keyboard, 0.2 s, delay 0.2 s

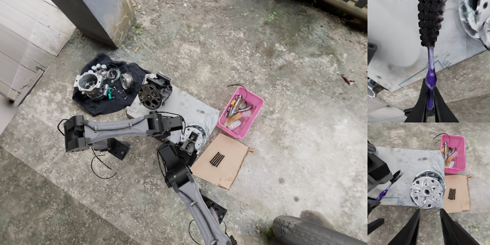R 26 720 18, 30 82 49, 88 -4 -48, 39. L -111 787 104, -5 100 7, 43 9 -90, 13. Camera 1119, 0 98 18, 100 0 0

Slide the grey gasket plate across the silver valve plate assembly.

R> a1 r1 L> d8 f16 w11 q7 j1 x13
